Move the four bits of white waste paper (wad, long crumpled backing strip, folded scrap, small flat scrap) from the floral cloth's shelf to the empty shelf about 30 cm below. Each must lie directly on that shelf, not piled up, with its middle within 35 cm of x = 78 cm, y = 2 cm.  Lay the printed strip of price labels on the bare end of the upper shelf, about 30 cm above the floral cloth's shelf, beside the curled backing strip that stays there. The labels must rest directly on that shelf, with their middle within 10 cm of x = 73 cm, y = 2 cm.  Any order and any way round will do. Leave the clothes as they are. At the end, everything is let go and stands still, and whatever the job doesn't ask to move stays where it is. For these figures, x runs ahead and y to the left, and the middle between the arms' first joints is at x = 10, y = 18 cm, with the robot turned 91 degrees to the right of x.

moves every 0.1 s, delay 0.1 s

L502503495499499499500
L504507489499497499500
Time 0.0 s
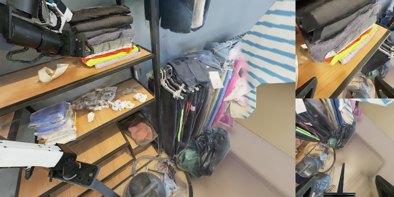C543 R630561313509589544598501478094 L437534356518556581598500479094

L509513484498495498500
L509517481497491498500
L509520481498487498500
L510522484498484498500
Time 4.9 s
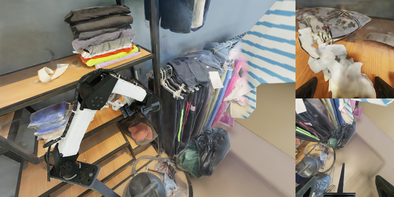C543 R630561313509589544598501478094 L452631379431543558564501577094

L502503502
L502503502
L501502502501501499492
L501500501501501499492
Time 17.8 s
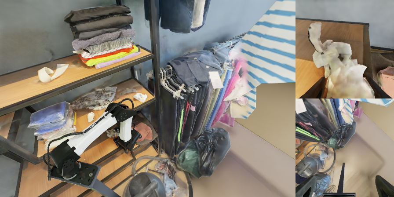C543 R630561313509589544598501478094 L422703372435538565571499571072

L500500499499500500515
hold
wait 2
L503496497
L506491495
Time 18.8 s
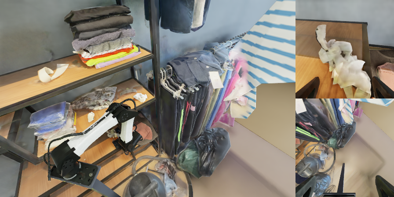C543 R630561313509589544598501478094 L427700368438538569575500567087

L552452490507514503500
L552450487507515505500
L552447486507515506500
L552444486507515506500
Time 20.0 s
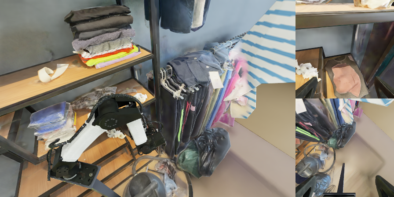C543 R630561313509589544598501478094 L475650361473524593596497529094

L524437513495507506500
L521442517494507505500
L515451526492506504500
L511457534491505502500
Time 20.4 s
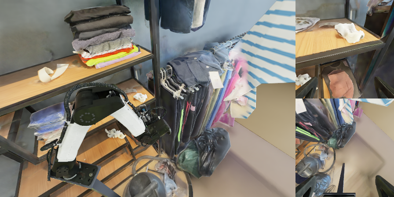C543 R630561313509589544598501478094 L481634364477524594597499524094

L506465543491504500500
L504471546491505497500
L501479546492505496500
L501483547494505493500
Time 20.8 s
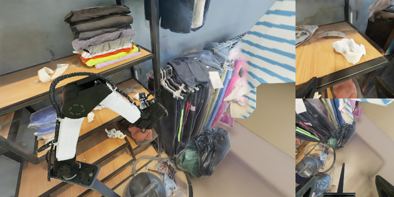C543 R630561313509589544598501478094 L477627378474532591596507526094

L504484543496504492500
L507485539498504491500
L512486526500505491500
L514490515500505493500
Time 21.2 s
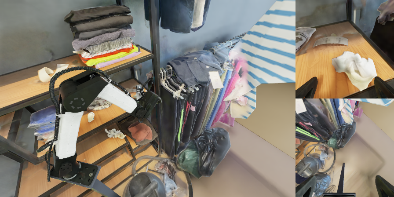C543 R630561313509589544598501478094 L474626388473537589596506527094

L515492508501505494500
L515491507501505494500
L514491507502504494500
L514490506502504494500
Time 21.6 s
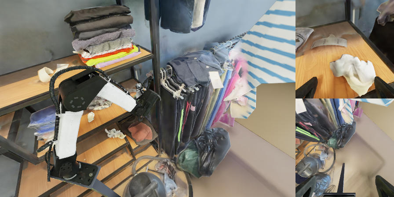C543 R630561313509589544598501478094 L474626389475538589597505525094

L512490506502503494500
L508492504502502496500
L505494502501501497500
L502496501
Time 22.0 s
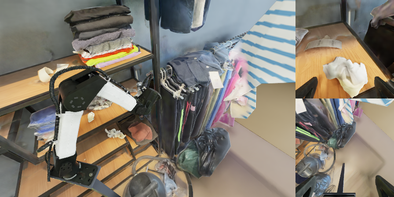C543 R630561313509589544598501478094 L477624391479538590597501522094

L501496501
L500497500
L499497500
L499498500
L499498500
L499498500
L499498500
L499498500
L499498500
L499498500
L499498500
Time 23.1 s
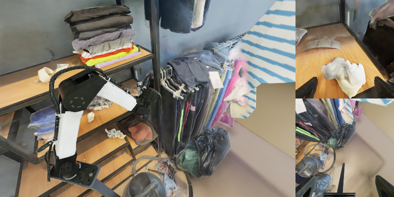C543 R630561313509589544598501478094 L478624391480538590598500522094

hold
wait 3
L496510508
L494519516
L493525521
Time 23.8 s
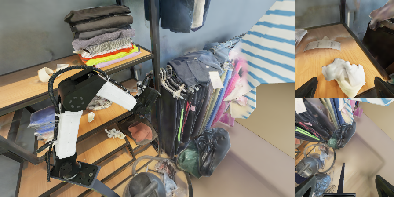C543 R630561313509589544598501478094 L477623392479538590597499523094

L495532521
L499534514498502503500
L502529510498503503500
L504521506499503502500
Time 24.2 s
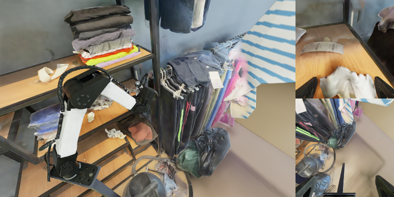C543 R630561313509589544598501478094 L474628397478538590597498525094

L504517504499503502500
L503517503499502502500
L502518502498502502500
L501519501498502502500
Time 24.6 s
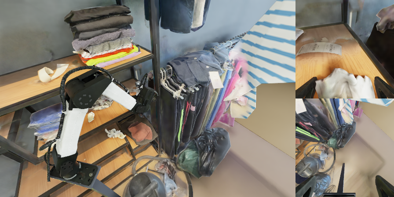C543 R630561313509589544598501478094 L475628398479537591597497524094

L501519501497502503500
L500517500497502503494
L501510500499501502494
L501502501500500500489
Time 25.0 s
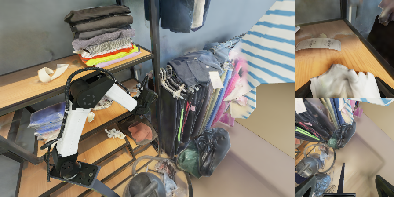C543 R630561313509589544598501478094 L475632398479538590597500522089

L501500501500500500489
L500500500500500500489
L499501499500500500489
L499501499500500500489
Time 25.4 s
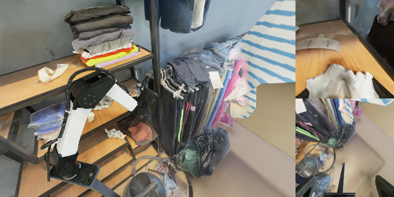C543 R630561313509589544598501478094 L475632399480538590597499522076

L499501499500500500489
L499502499500500500494
L499502499500500500494
L499502499499500501494
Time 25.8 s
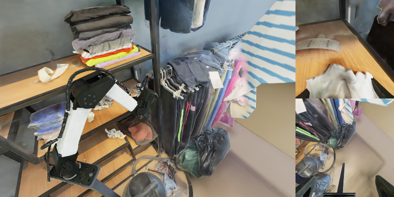C543 R630561313509589544598501478094 L475632399480538590597499522075

L499502498499500501504
L498502498
L498502498
L498502498
L498502499
L498502498
L499502498
L499502499
L499502499
L499502499
L499502499
L499502499
hold
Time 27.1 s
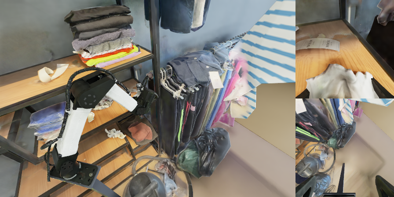C543 R630561313509589544598501478094 L475632399480538590597499522075

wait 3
L500495499
L500490498
L501479492
L503468486
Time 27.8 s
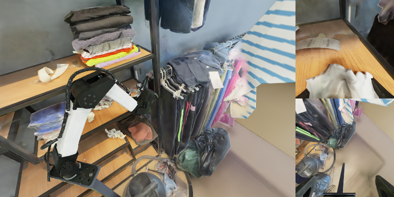C543 R630561313509589544598501478094 L475632399479538590597500522075

L504463472501499499500
L510460461504498497500
L511468448506497496500
L508477441506495495500
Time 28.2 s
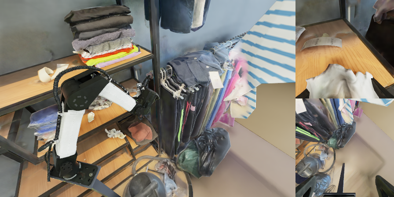C543 R630561313509589544598501478094 L477627388481540590598502520075

L500491438507494495500
L496498439508493495500
L490508444509493495500
L487514449510493494500
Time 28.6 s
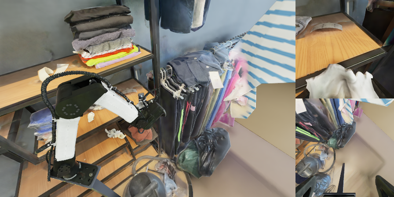C543 R630561313509589544598501478094 L479631367481539590598501520075

L479527458509492495500
L474539464508492497500
L466548472506492498500
L463548477506492498500
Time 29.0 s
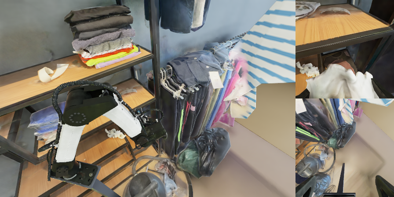C543 R630561313509589544598501478094 L475642356479538590597498524075

L461547483506491497500
L462546488506491497500
L459544491506490496500
L457542494505489495500
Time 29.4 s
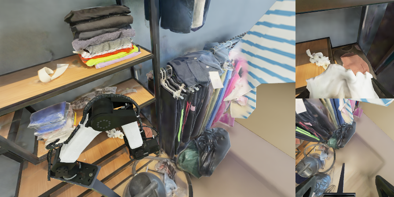C543 R630561313509589544598501478094 L461661350470538587595502532075

L454540497505487494500
L451540499504485494500
L449539499503483494500
L448539498502483493500
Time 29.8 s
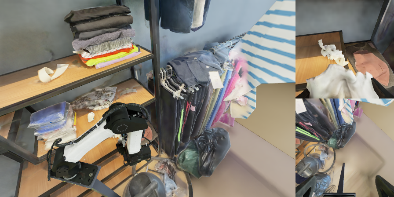C543 R630561313509589544598501478094 L441678347456537582589503546075

L447537497501481493500
L447536497502480492500
L447535496502478492500
L447534495502477493500
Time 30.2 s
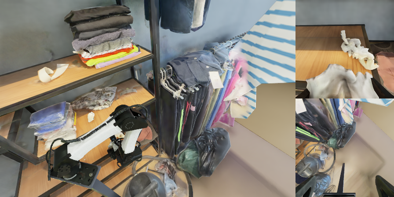C543 R630561313509589544598501478094 L424689345442540571578502562075

L450531495502478493500
L454529495502479494500
L463525497502482495500
L472522499502486496500
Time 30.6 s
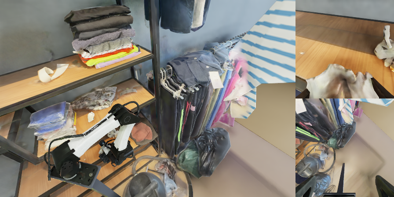C543 R630561313509589544598501478094 L405699341427543553559500581075

L487516504502493498500
L495511506
L501506507
L503502506
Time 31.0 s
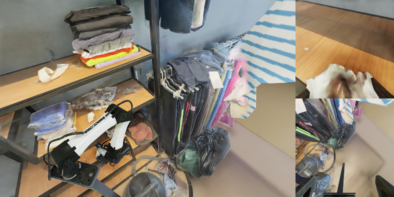C543 R630561313509589544598501478094 L399704341424545546550497586075

L502500505
L501499503
L501499503
L501499503
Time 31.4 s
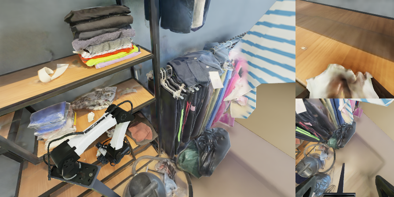C543 R630561313509589544598501478094 L399705341424546546551497586075

L501499502
hold
L499498500
L498498499
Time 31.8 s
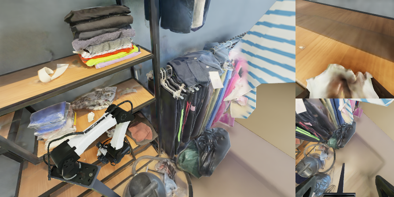C543 R630561313509589544598501478094 L399705342424545547551496586075

L498498499
L498498499
L499498499
L499498499
L499499499
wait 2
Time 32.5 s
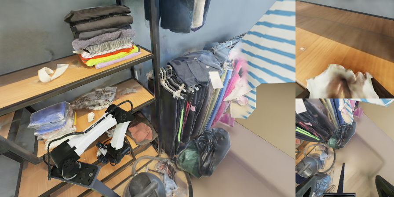C543 R630561313509589544598501478094 L399705342424544547551497586075

hold
L498499496500502502500
L496498493501505504500
L493499489503508505500
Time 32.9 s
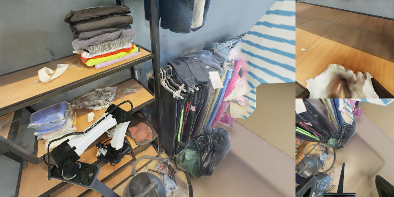C543 R630561313509589544598501478094 L398705341423543547552499586075

L492499488505511505500
L493499491505509503500
L500500500500500500500
L500500500500500500500
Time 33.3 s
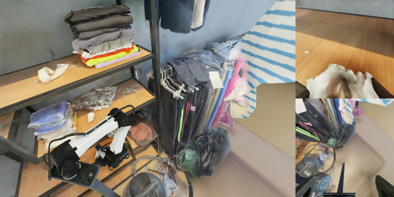C543 R630561313509589544598501478094 L396705338424539552557501582075

L505500504
L507501506500499496500
L507501506500499496500
L507501506500499496500
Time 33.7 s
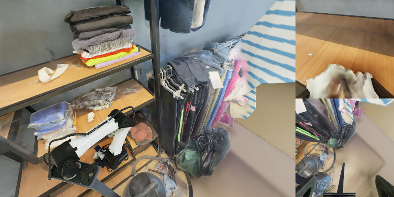C543 R630561313509589544598501478094 L395705337423537552557503582075

L508501506501499496500
L508501506501499496500
L507502505501499496500
L503502503501499497500
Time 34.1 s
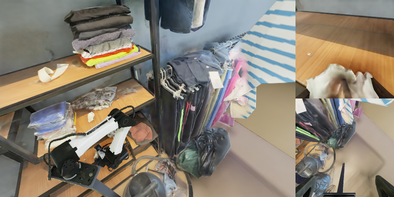C543 R630561313509589544598501478094 L396705338423538551557503582075

hold
hold
hold
L501501500501500499520
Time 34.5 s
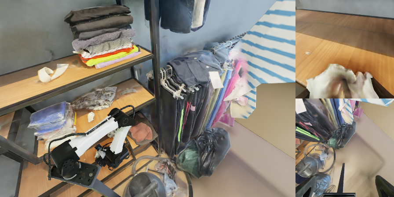C543 R630561313509589544598501478094 L397705339424539551556502583075

L501501500500500499520
L500501500500500499513
hold
hold
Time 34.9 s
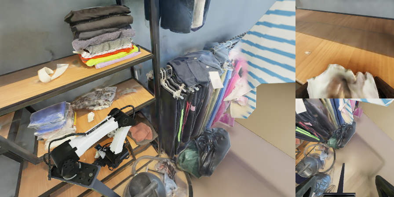C543 R630561313509589544598501478094 L397705339424539551556501583093

hold
L504496498
L506491495
L507480490497503502500
L506468486495506505500
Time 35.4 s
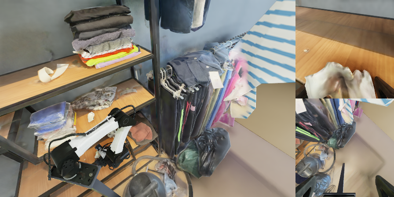C543 R630561313509589544598501478094 L400704339426542553557498582094

L508459485493510509500
L512457487491513511500
L525458495492516511500
L532458500492517511500
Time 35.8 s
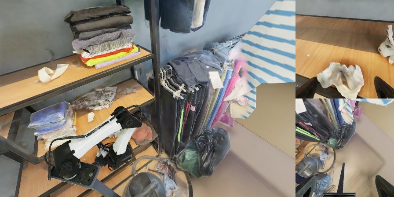C543 R630561313509589544598501478094 L408693338433542561569504573094

L540457503494517510496
L542457503494517511500
L544456502495517512493
L544455502496517512495
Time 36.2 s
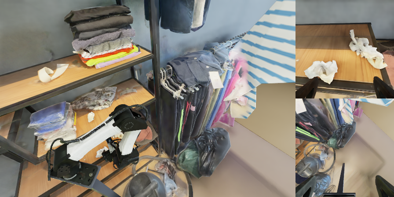C543 R630561313509589544598501478094 L424684341444543571580504560089

L543452504497515512493
L544450507498514512495
L544446510500513511493
L543443511501513510495
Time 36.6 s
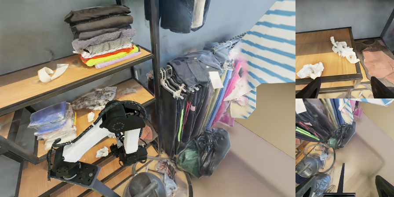C543 R630561313509589544598501478094 L441671343455544578588506548081

L542439513502512509500
L540436515503511509500
L536434519504510508500
L533432521505509508500
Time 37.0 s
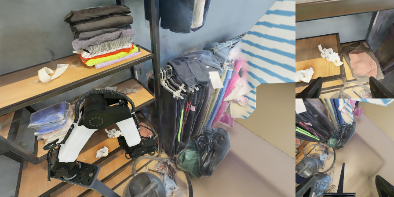C543 R630561313509589544598501478094 L456655347464545582592503539077

L527433527505507508500
L523435532505505507500
L514441540504502507500
L509446544504501506500
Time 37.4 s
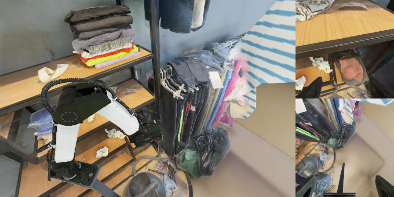C543 R630561313509589544598501478094 L467637355470544585594500533077

L504455551504500505500
L503461556505499503500
L500470562505498500500
L499475565505498498500
